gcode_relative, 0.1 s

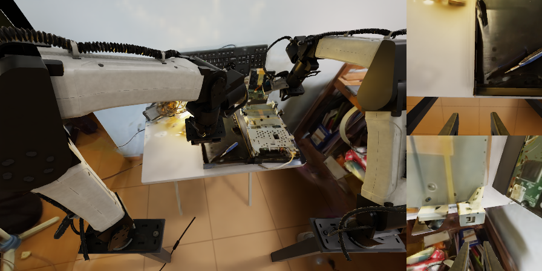R 502 -250 93, 26 1 -97, 96 7 26, 16. L 230 93 131, 23 4 -97, 12 -99 -2, 33. Camera -90 91 529, 65 1 -76, 0 -100 -1

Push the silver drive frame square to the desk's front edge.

T1 G91 G1 X-0.3 Y3.0 Z-0.2 A0.0 B0.0 C0.0 S3.5
T2 G91 G1 X0.0 Y0.0 Z0.0 A0.0 B0.0 C0.0 S33.1
